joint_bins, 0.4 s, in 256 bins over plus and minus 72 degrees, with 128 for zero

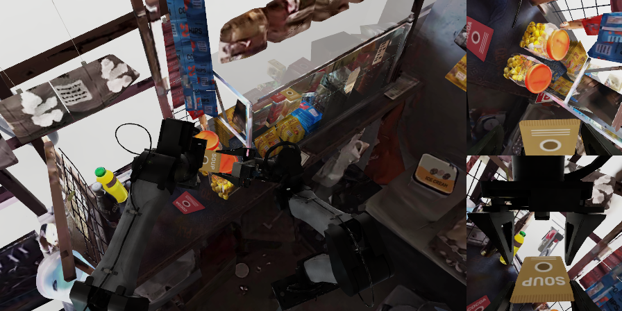R joints 4 74 33 52 -59 -29, 319 -66 289, 46 88 10, 66 -41 62, 56. L joints -35 94 103 -61 1 -92, 341 -14 291, 49 -37 -79, 66 -43 61, 80. Camera -112 41 970, 53 -18 -83, -34 -94 -1

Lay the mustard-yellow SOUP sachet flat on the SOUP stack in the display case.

112 118 119 134 114 140 122 129 127 128 121 124 136 224
